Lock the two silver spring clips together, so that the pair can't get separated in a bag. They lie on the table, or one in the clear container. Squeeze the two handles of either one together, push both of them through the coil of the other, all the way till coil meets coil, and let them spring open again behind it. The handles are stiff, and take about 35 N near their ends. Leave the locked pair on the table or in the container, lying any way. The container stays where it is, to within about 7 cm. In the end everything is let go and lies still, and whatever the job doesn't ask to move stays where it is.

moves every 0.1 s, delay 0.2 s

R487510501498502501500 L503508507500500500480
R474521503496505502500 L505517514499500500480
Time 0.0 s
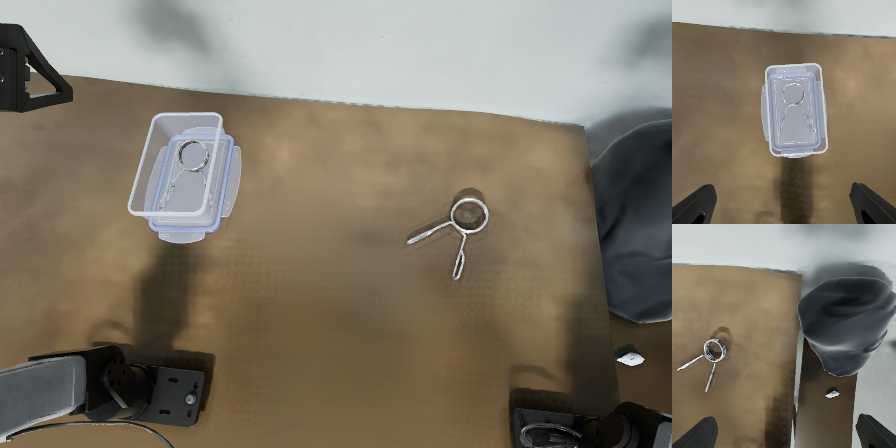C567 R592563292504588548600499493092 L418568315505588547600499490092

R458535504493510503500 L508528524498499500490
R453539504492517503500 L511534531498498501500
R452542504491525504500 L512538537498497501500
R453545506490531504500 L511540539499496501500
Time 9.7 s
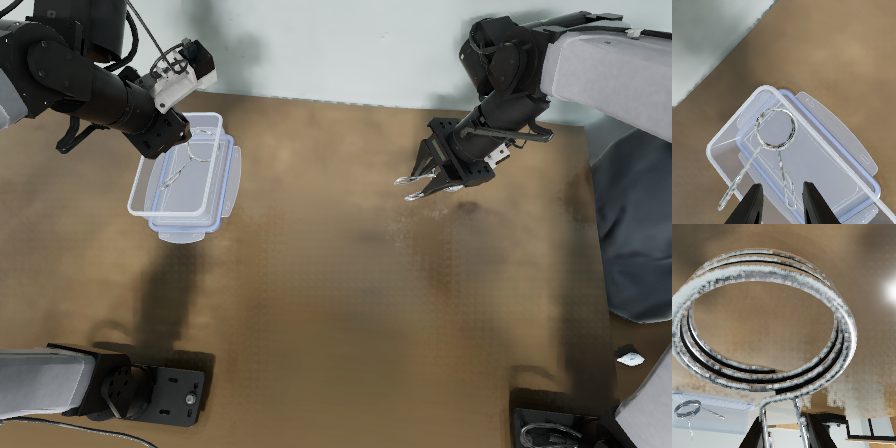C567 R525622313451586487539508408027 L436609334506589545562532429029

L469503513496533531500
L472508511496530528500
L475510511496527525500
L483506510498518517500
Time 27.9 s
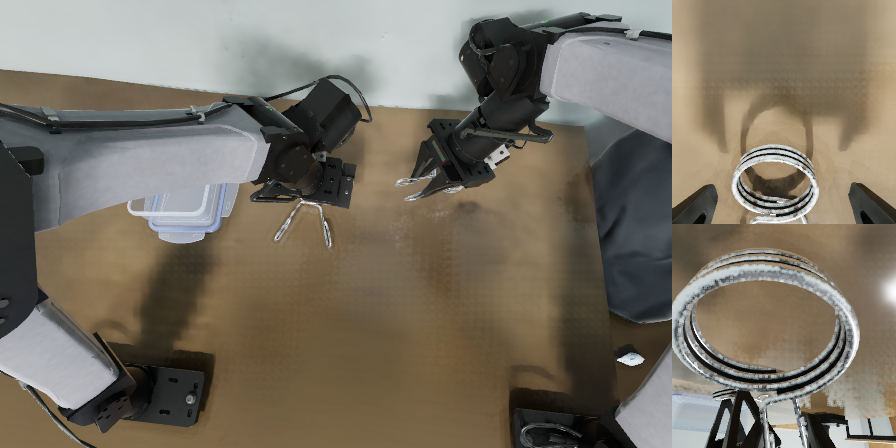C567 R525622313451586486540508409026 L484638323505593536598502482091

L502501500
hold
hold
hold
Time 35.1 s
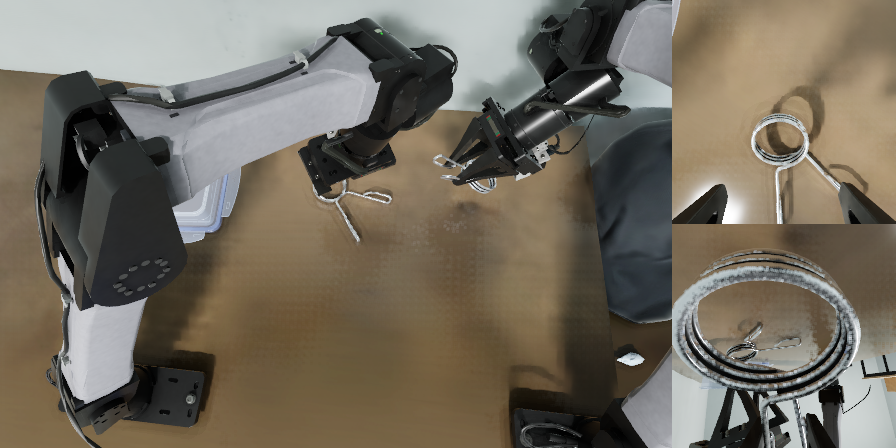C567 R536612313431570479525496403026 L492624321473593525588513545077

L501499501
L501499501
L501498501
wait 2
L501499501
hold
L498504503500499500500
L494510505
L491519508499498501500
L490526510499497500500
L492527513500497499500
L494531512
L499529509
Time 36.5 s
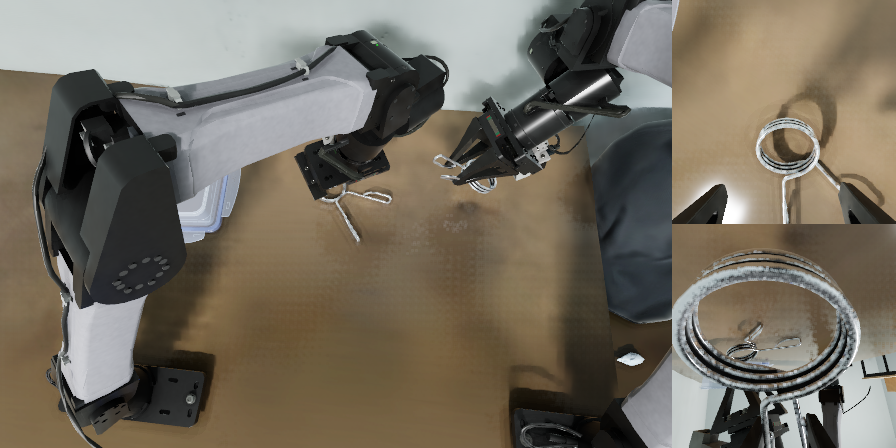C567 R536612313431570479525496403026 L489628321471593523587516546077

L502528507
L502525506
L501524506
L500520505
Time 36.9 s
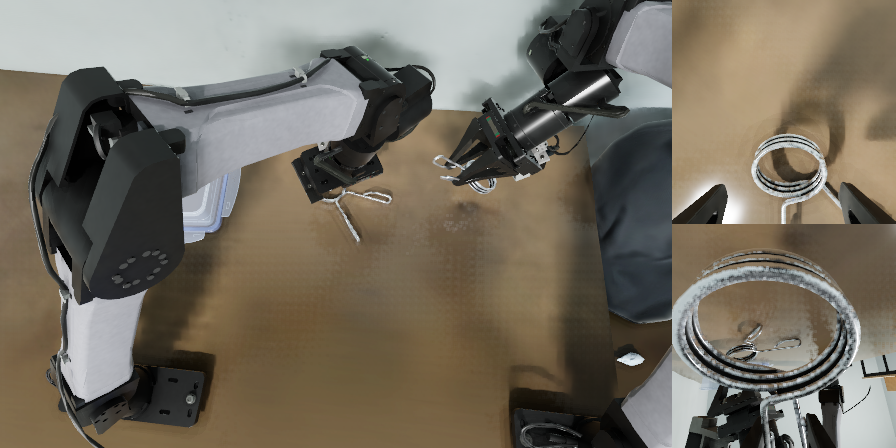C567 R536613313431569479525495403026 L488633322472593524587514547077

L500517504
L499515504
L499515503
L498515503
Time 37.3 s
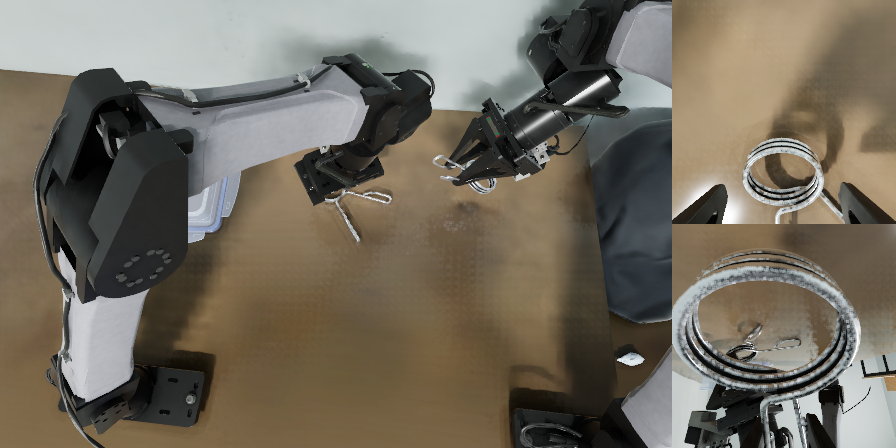C567 R536613313431569479525495403026 L489635323473593524587513547077

L498515503
L498512502
L498507501
L500502501
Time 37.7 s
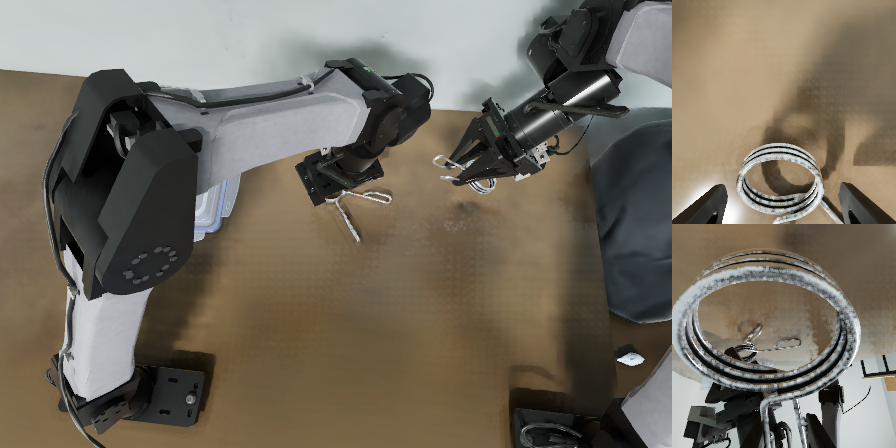C567 R536613313431569479525495403026 L488638323472593524587514547077

hold
hold
hold
L499501501
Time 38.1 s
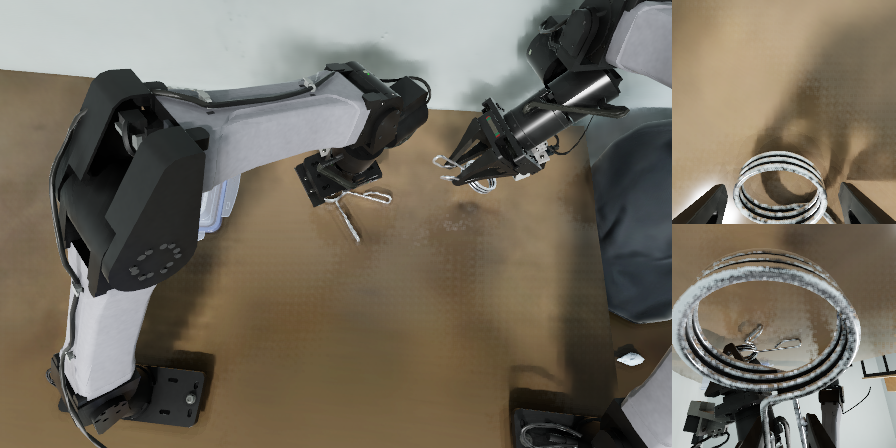C567 R536613313431569479525496403026 L488639324471593523587515547077

L498502502
L498502501
L498502500
L499502499
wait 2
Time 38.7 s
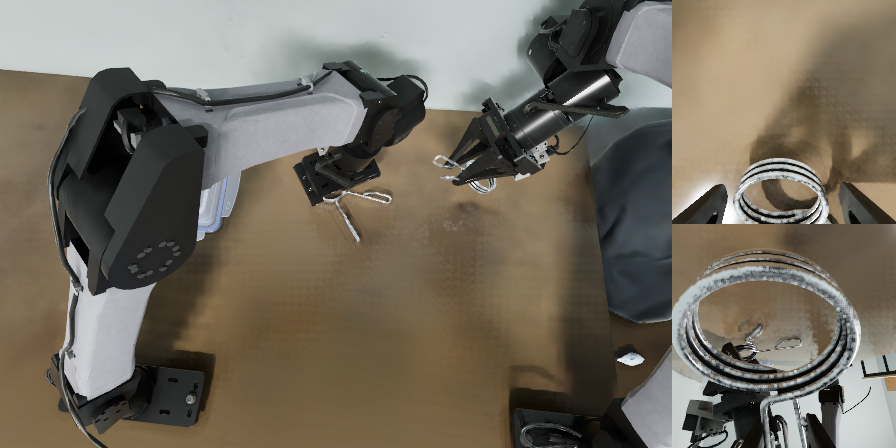C567 R536613313431569479525496403026 L487639324472593523587515548077

hold
L499501498500499500460
L499502498500499500460
L499501498500499500460
L499501498500499500460
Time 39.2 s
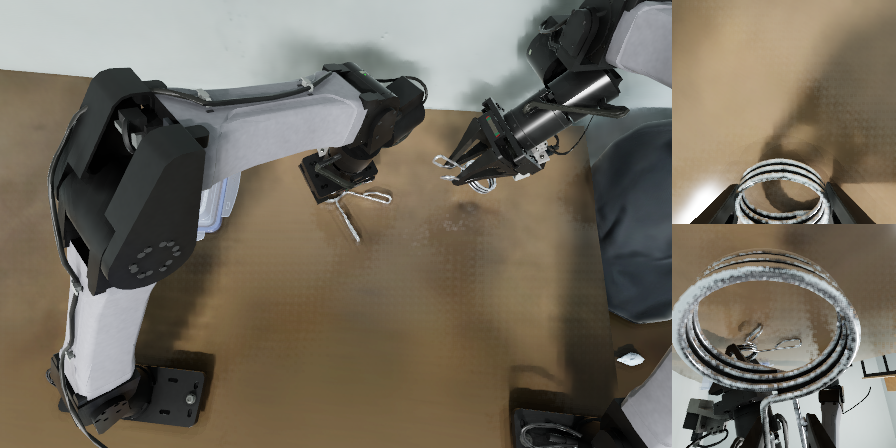C567 R536613313431569479525496403026 L487640324471593523587515547057

L499501498500499500460
L499501498500499500460
hold
hold
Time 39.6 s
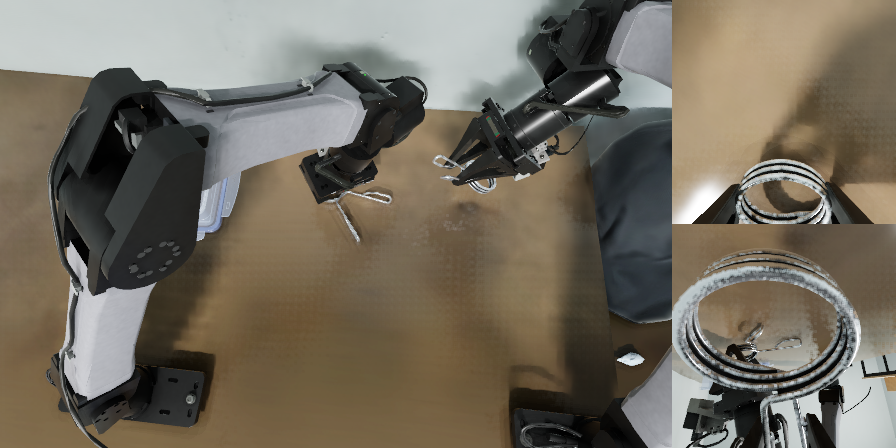C567 R536613313431569479525496403026 L487640324471593523587515547056

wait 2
L499497498
L499493498
L499488498
L499484498
L499481498
L499479498
L499479498
L501479500
L502480501
L502480502
L503480502
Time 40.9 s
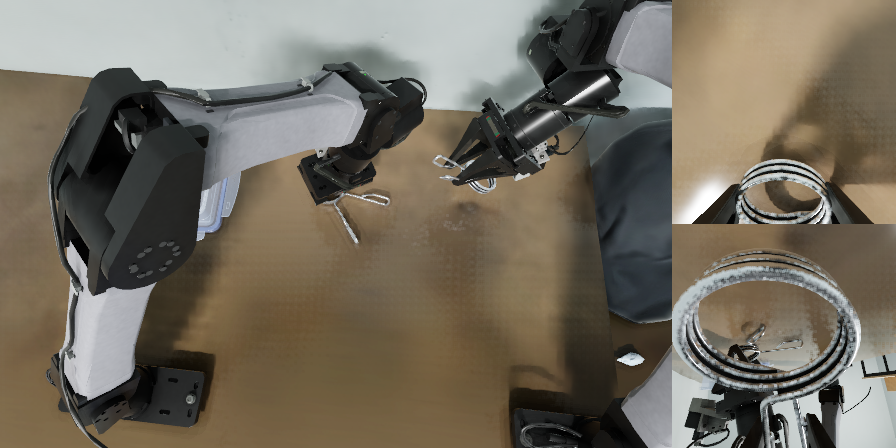C567 R536613313431569479525496403026 L486640323470593522587517547056

L503480502
L502482502
L501486501
L500489500
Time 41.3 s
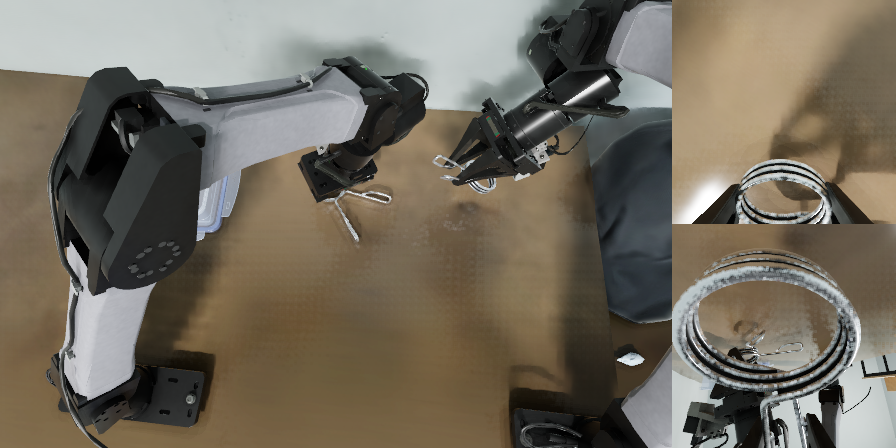C567 R536613313431569479525496403026 L487638324470593522587517547056

L502490501
L502493502
L502497501
hold
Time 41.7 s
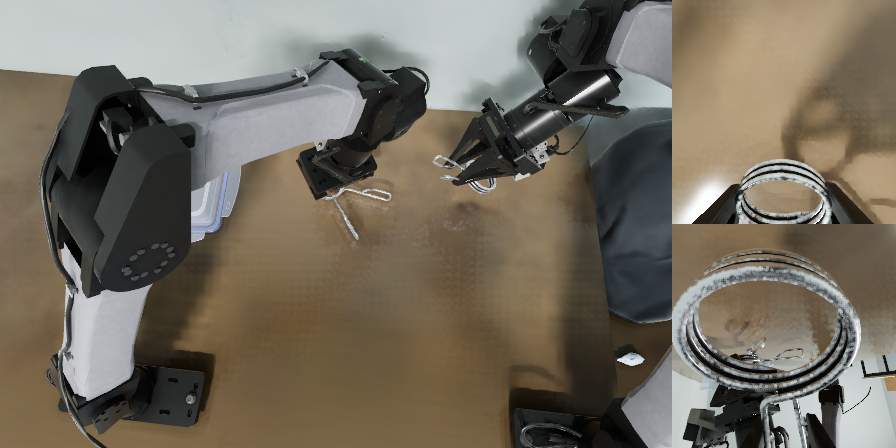C567 R536613313431569479525496403026 L487635323471593522587516548056

hold
hold
R497499498 L503490497500500497490
R495499496 L506479493500500493490
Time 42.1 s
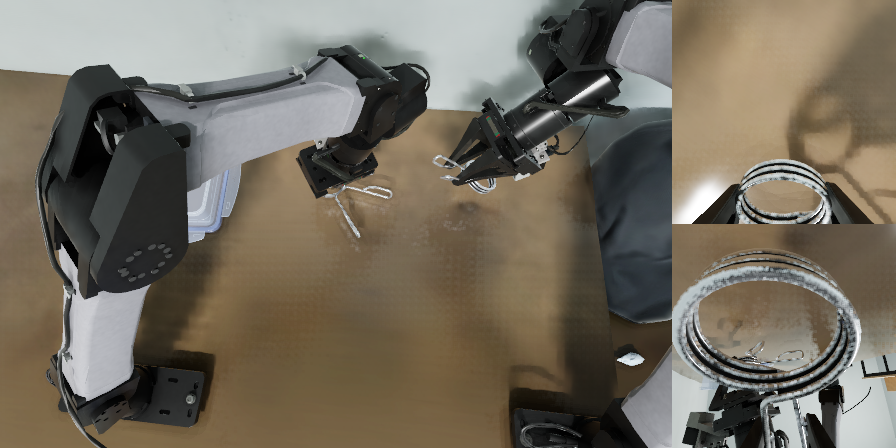C567 R536613313431569479525496403026 L487634324471593523586515548056

R493499494 L511471490500501486490
R491499492 L513469487500501481490
R490498490498502501490 L514477485500503477490
R489496489498502502490 L518487486500504475490
R488493489498503502490 L523492489500506473490
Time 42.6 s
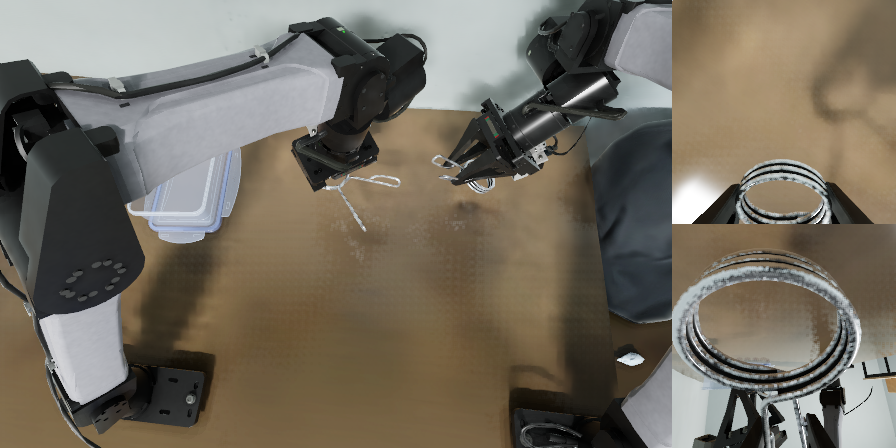C567 R535614313431569480524496403026 L489624321484596524587502549056

R488490491499503503490 L527492494502508472490
R488487491499503503490 L528489497503509471490
R488486492500503503490 L530487498505511470490
R488486491500503503490 L531485499506512470490
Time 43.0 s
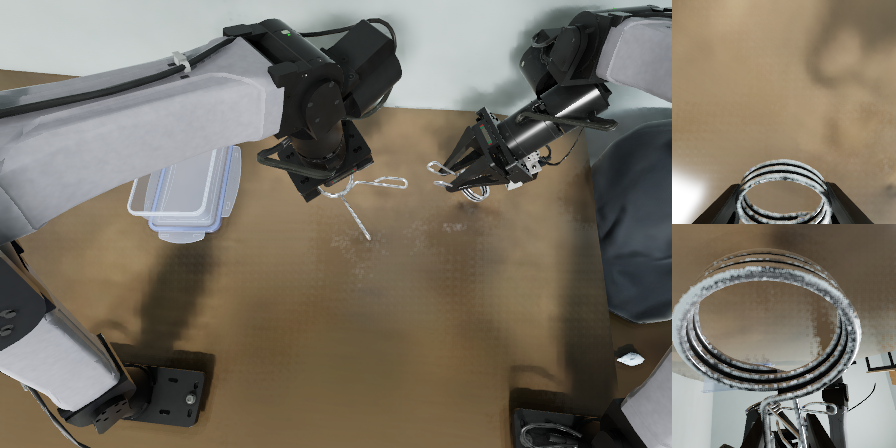C567 R534615312429567479522493403026 L492619315506597524587483547056

R488487491499503503490 L532484498507513469490
R488487491499503503490 L534483499508514469490
R488487491499503503490 L535481499509515469490
R487487491499503503490 L537478499510516469490
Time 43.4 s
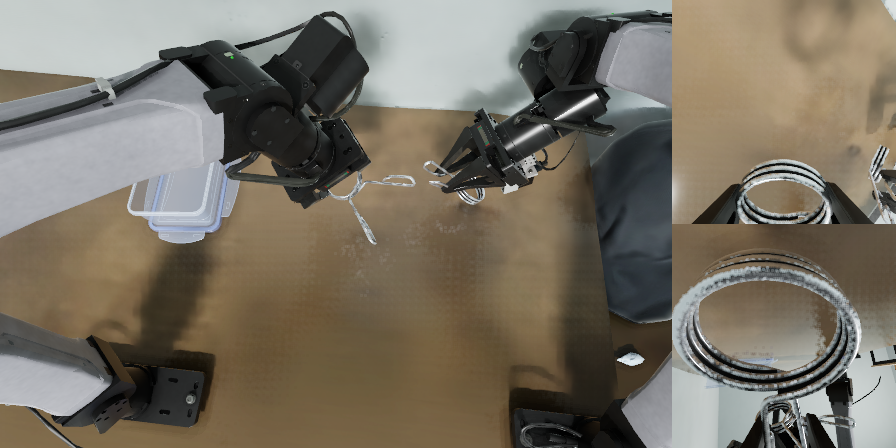C567 R532615311427565480519492402026 L497615312531592525583461541056

R487486492500503503490 L537476499511517469490
R487486492501502503490 L537475499512516471490
R488486492 L535475500512515474490
R489486493 L533476501512514477490
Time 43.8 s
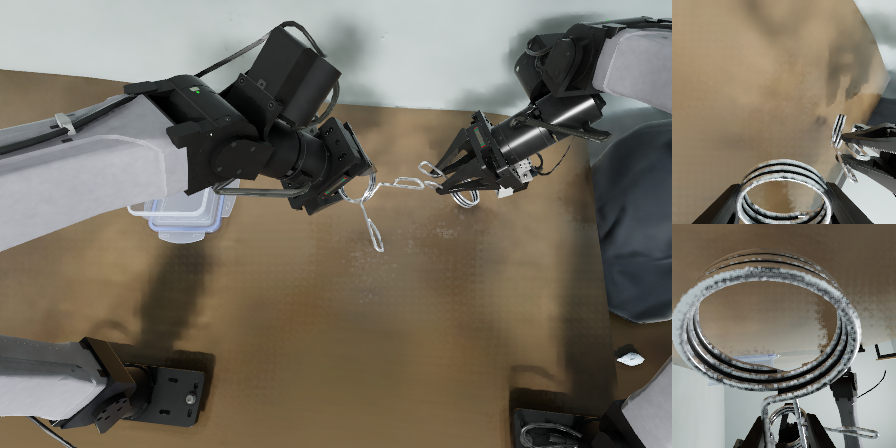C567 R530614310425563481516491402026 L504611309553581524575442532056

R491487493 L527479501511512481490
R492488493 L524482501510510484490
R493488492 L523483501509509486490
R492488492 L522484501509509487490
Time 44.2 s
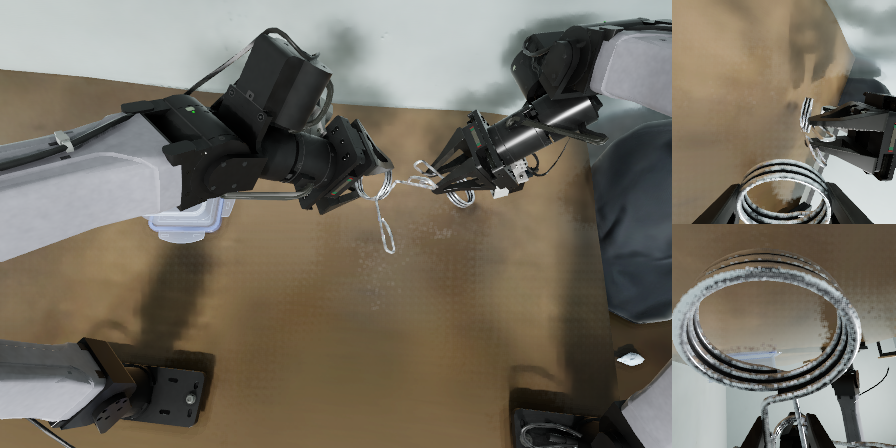C567 R528613310424562482516491402026 L510607309567571523567430524056

R492487492 L521486501509509487490
R492487492 L521488500509509488490
R492487492 L520490499508508489490
R493488492 L518492499507508490490
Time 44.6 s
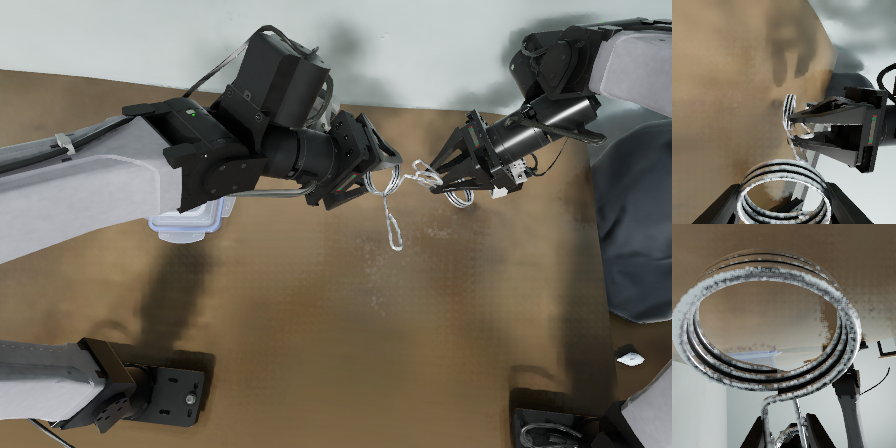C567 R528613310424562482516491402026 L513605309572566523563425520056

R494488492 L516494499507507491490
R494488492 L515496498506507493490
R494489492 L514497498506506493490
R495490494 L513497498506506494490
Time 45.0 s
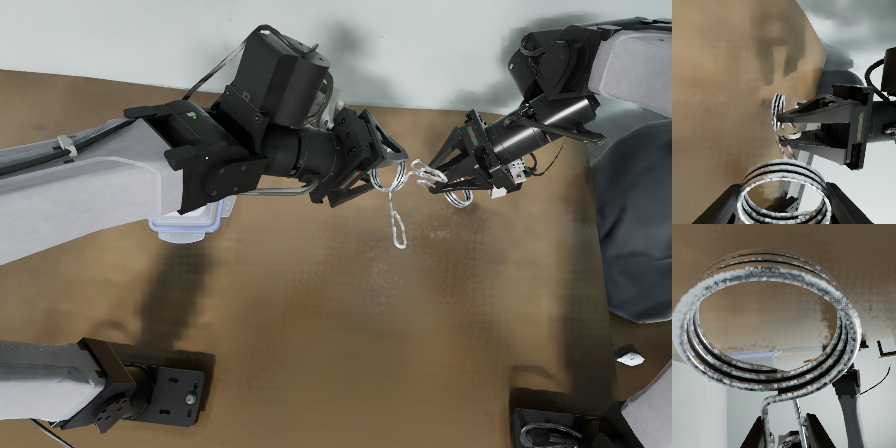C567 R527613310424562482515491402026 L515603309574563523560422517056

R497494497 L513497499505506494490
L512496500505505494490
R500502499 L510496502505504495490
L508498503504503496490
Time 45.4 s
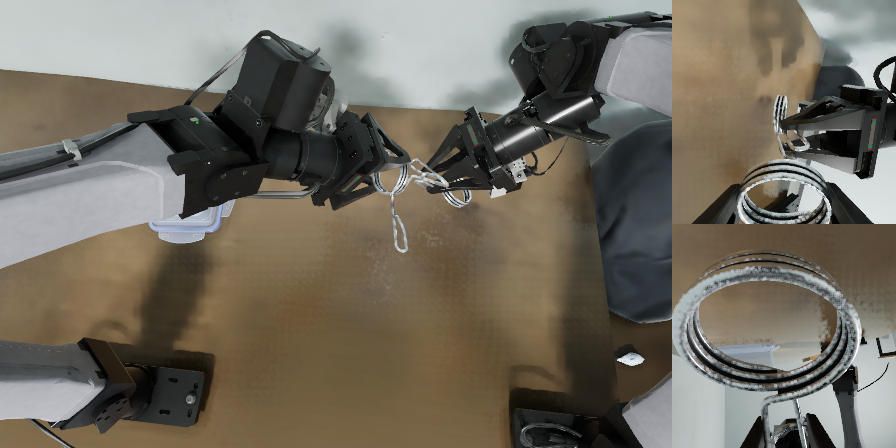C567 R526609308423562483516493402026 L516603308576561522559421515056

L506499504503501498490
L503500503
L501500502
hold
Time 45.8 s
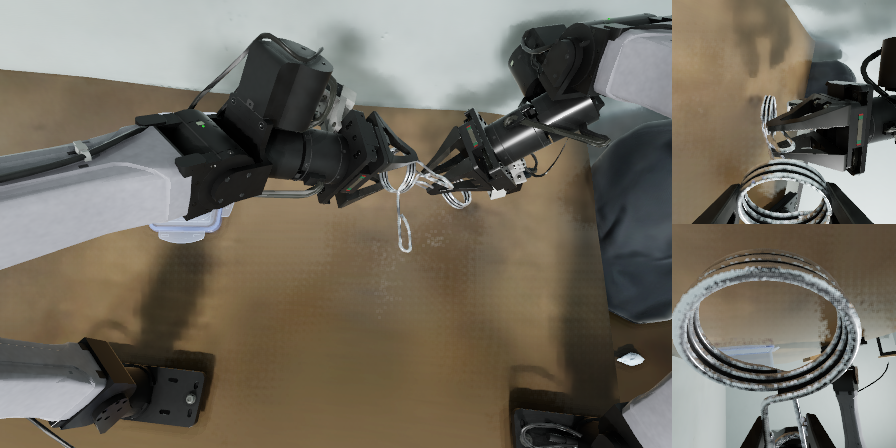C567 R526610308423562483516492402026 L519602309579558522557418510056

hold
L499502501
L499502501
L499502501
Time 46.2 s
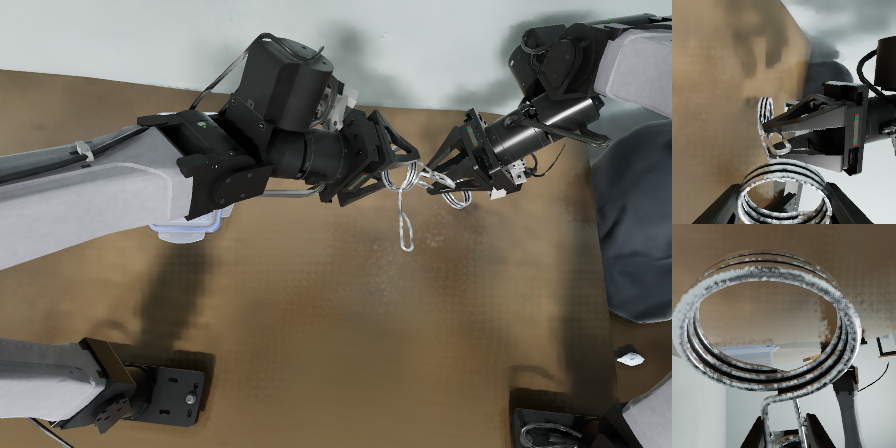C567 R526610308423562483516492402026 L519601309579557522556418509056

L499502501
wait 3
R498498500
R496496499
R495494499
R494493500
R496493501
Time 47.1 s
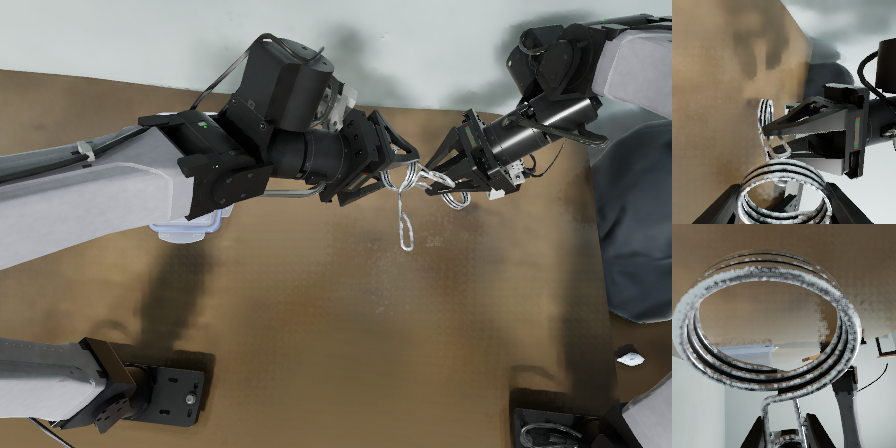C567 R525610308423562482516492402026 L519602309579557523556418510056

R498493502
R500493503
R500493503
R500493503
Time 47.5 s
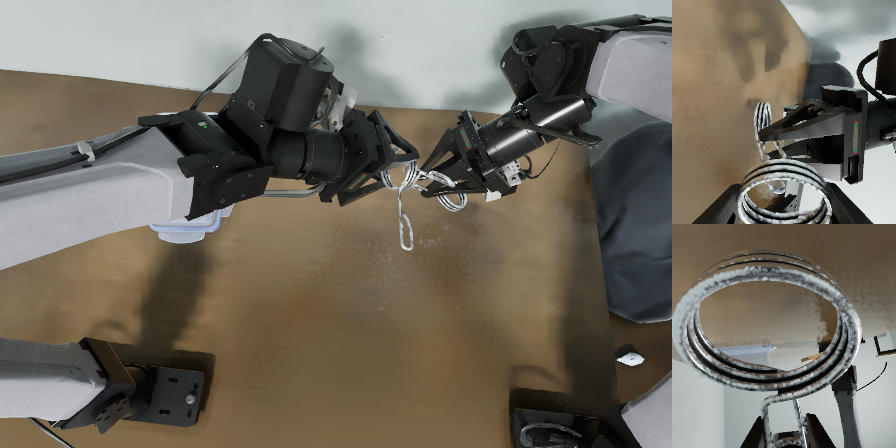C567 R524610307424562481516490402026 L519602309579557523556418510056

R500494503
R500495503
R500497503
R500498503
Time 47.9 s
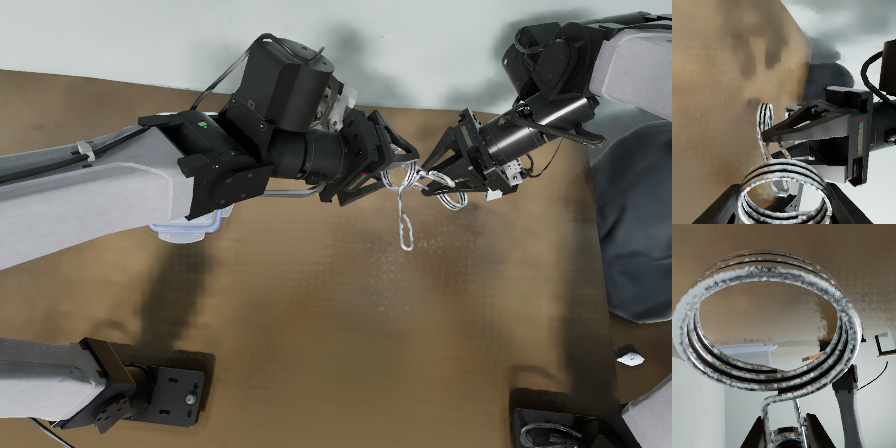C567 R524609307424562482516491402026 L519602309579557523556418510056

R500498502
R500498502
hold
hold
hold
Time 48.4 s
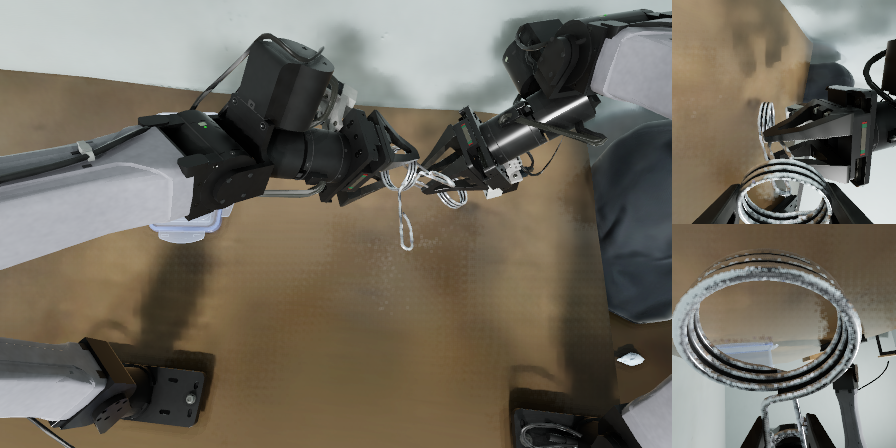C567 R524608308423562483516492402026 L519602309579557523556418510056

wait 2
R498500500
R495500501
R493499501
R490497501
R490496500
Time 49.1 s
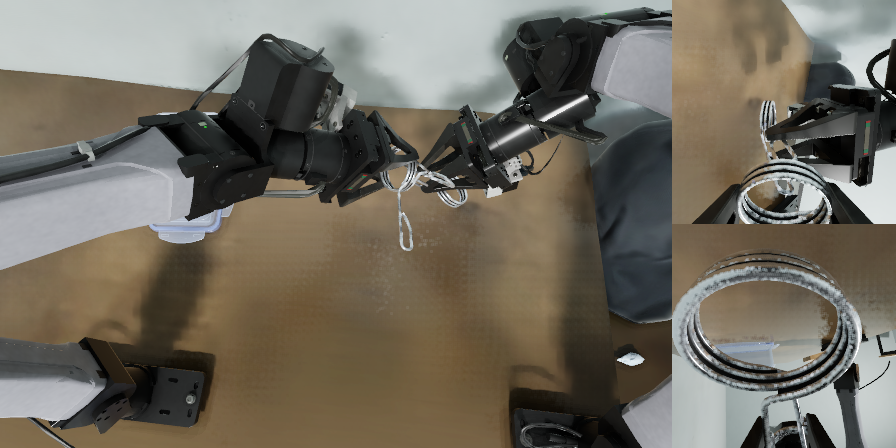C567 R523608308423562483515492402026 L519602309579557523557418510056

R491495499
R492495499
R492493499
R493494500
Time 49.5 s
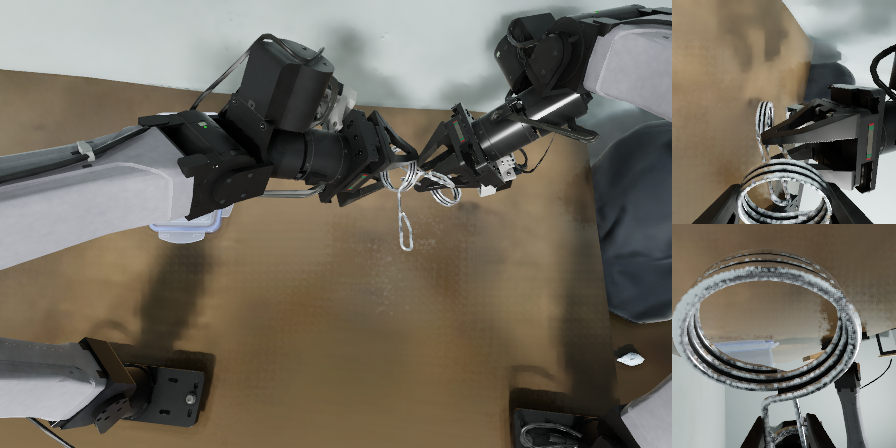C567 R521607308424562482516491402026 L519602309579557523557418510056

R493494500
R492494499
R492493499
R491493499
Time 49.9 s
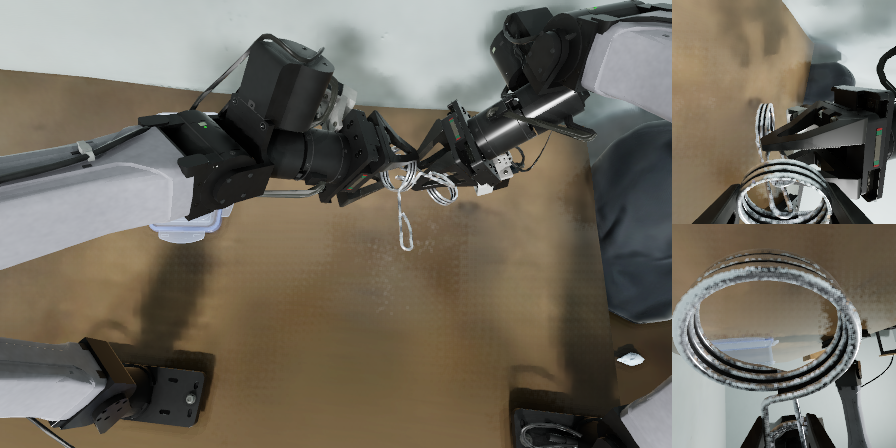C567 R519605308424562482515491402026 L519602309579557523557418510056

R491492499
R494495499
R496497500
R498498501
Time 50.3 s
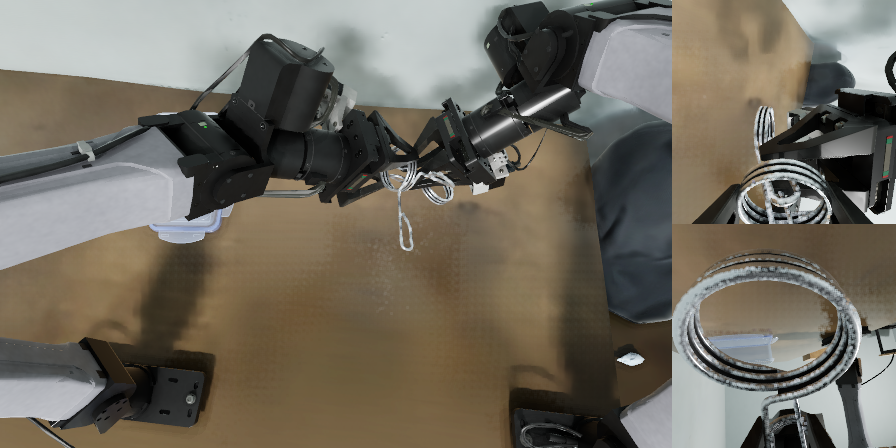C567 R517603307424562482516491402026 L519602309579557523557418510056

R498499501
R498499501
R498499501
R498499501
hold
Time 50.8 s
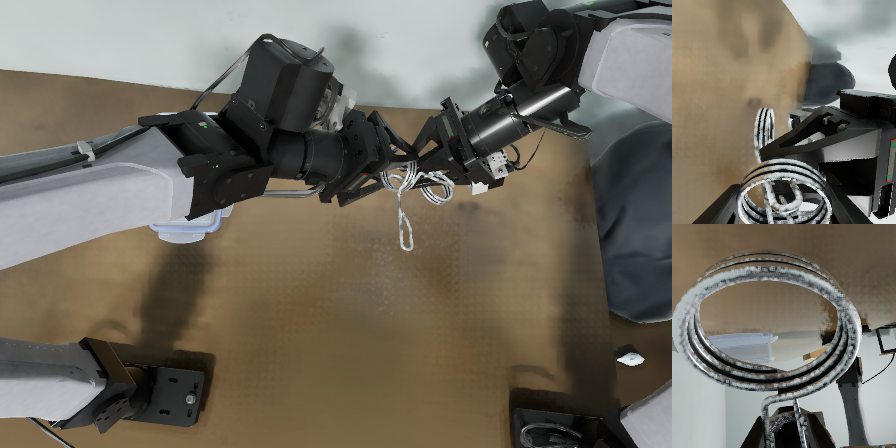C567 R517603307423562482515491402026 L519602309579557523557418510056

hold
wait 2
R500500500500500500519
R500500500500500500519
R500500500500500500514
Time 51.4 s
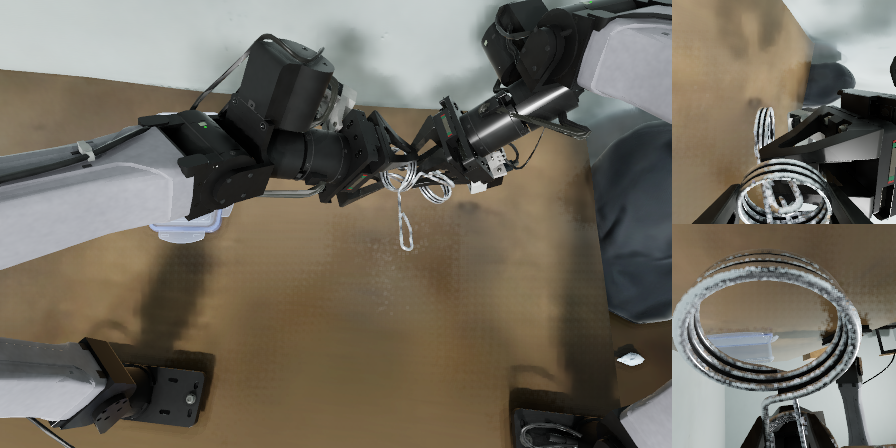C567 R516603307423562483516492402028 L519602309579557523557418510056

L502497496
L502497497
L502497497
R505505501500500500521 L502497497
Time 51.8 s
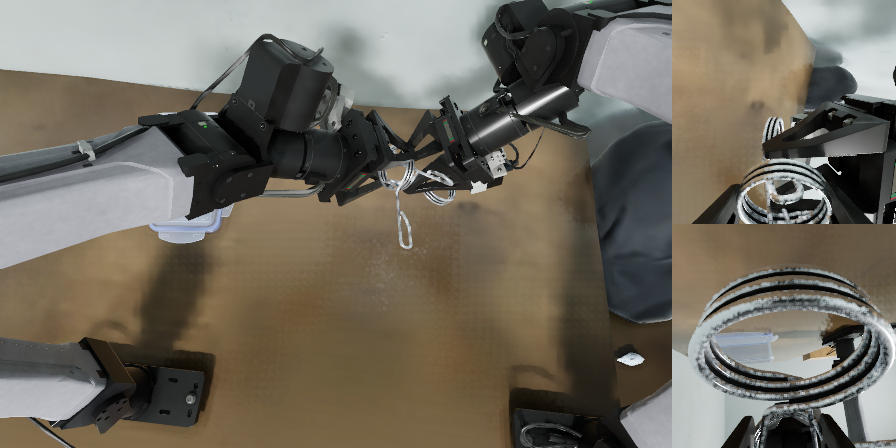C567 R516603307423562483516492402043 L518603310578558524557419511056

R509509501500500500521 L502498497
R516516501499500500539 L501498499
R521523500499499500528 L500498502
R527530500498500499514 L499498502
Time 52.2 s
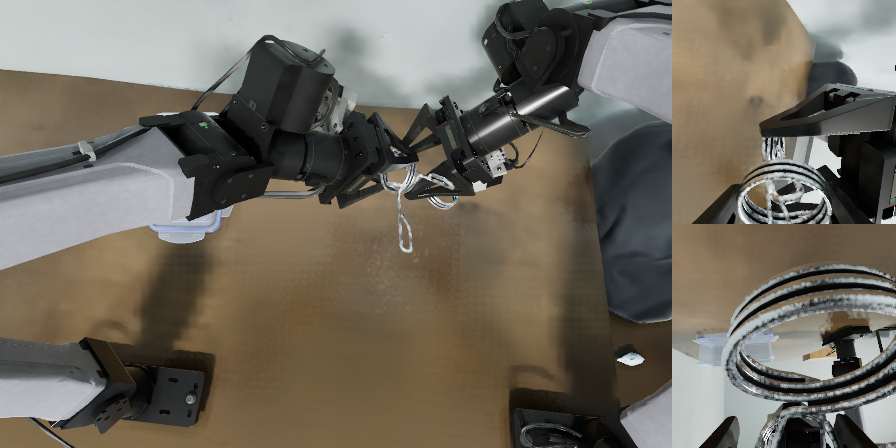C567 R516603307423562483516493402071 L519602309579558522557419510056

R529537498496500498500 L499498503
R526538496495499498500 L499498503
R523539495494498498500 L499498503
R516535493493498498500 L499498503
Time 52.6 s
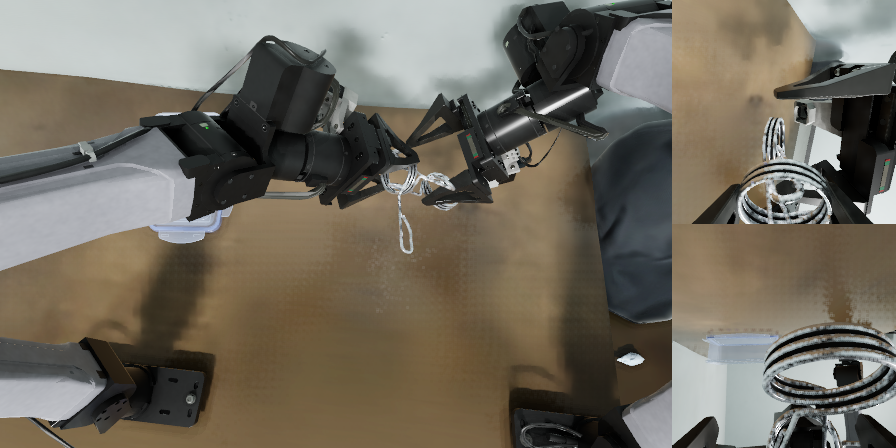C567 R522605310422562487515497401091 L519602308579558521557419510056

R512531490493499498500 L499498503
R509527489492499498500 L500498502
R509526490492499498500 L500498501
R509523492493500498500 L500498501
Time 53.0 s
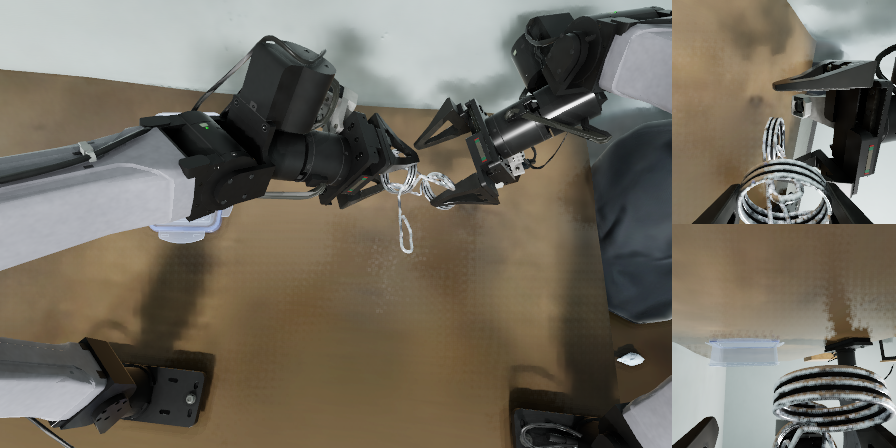C567 R525608310422561486516498401091 L519603308579558522557419510056

R509523492493500497500 L500498501
R508521492493500497500 L500498501
R507517494495500497500 L501497501
R506512496496500497500 L501496501
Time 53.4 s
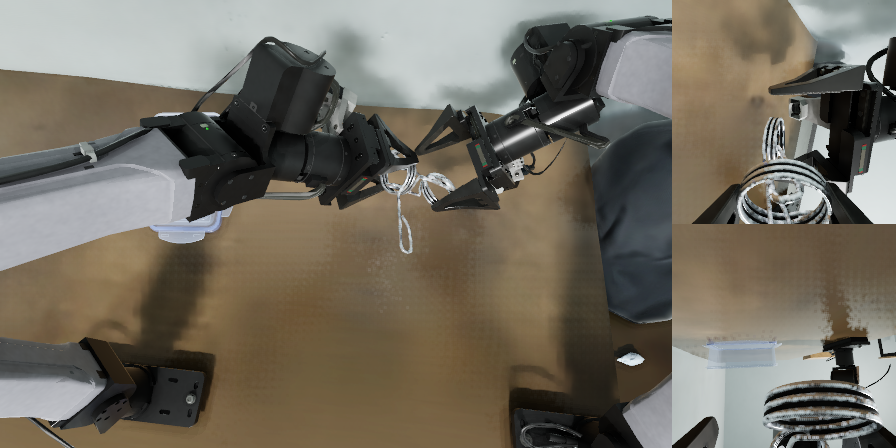C567 R526610309422560485516496401091 L519603308578558522558419511056

R502503497 L502496501
R499497498 L501496501
R499496498 L501497500
R498496498 L501497500
